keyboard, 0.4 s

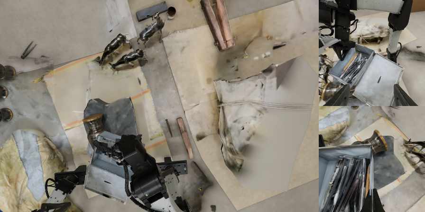R -128 622 -180, -60 78 17, 30 2 95, 2. L -252 492 -372, 87 44 22, 18 14 -97, 65. Camera 849, 4 100 -8, 100 -4 0

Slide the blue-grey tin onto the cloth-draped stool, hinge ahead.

R> d43 r5 w18 e9 x2 L> a22 f2 w6 q8 l1 z14
